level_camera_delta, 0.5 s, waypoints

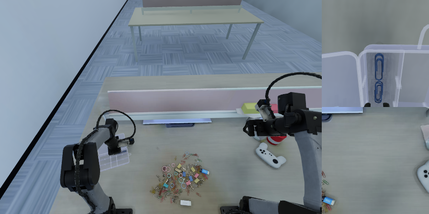R 409 531 349, -1 88 48, 100 0 2, 93. L -277 809 386, -1 100 5, 30 5 -95, 13. Camera 839, -1 73 68, 100 2 0

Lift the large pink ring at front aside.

R500500500 L560448491521466491499
